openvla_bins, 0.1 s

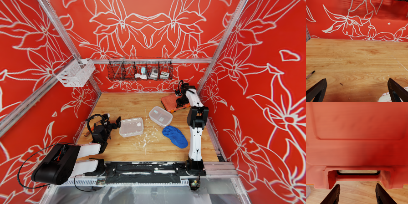R 266 29 909, -4 52 86, 94 -28 21, 53. L -321 130 771, 9 -64 76, 99 1 -10, 96. Camera 790, -1 -65 -76

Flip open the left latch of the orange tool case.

128 131 133 128 128 128 137 128 128 128 128 128 128 255
